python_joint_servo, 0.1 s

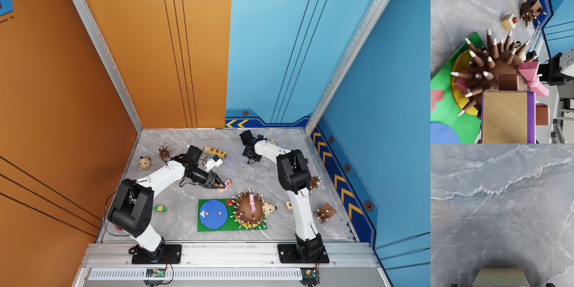R joints 22 135 103 -39 23 48, 510 -173 20, 43 -26 -87, -50 -87 1, 60. L joints -25 94 62 -39 60 -5, 235 32 165, -21 -86 -47, -40 -36 84, 31. Camera -124 56 884, 65 0 -76, 0 -100 -1
right.servo_j([0.376, 2.351, 1.798, -0.672, 0.406, 0.831])
right.gripper.move(0.060)
left.servo_j([-0.435, 1.633, 1.075, -0.672, 1.050, -0.089])
left.gripper.move(0.031)

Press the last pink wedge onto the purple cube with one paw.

right.servo_j([0.371, 2.354, 1.794, -0.656, 0.402, 0.830])
left.gripper.move(0.000)
